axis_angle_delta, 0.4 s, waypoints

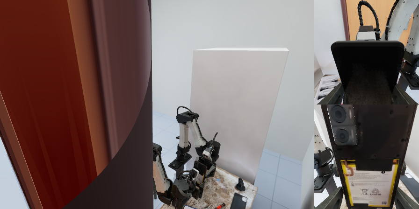R 251 0 179, 0 100 -1, 100 0 -5, 76. L 254 15 218, 0 -100 0, -100 0 3, 71. Camera 530 -649 874, -62 70 -36, 75 66 0

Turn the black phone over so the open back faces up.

right position: 0.2 0.0 0.7; rotation: 0.30 -0.95 0.04 2.1; gripper: 3.0
left position: 0.0 0.0 0.0; rotation: -0.03 -0.47 -0.88 0.2; gripper: 3.1
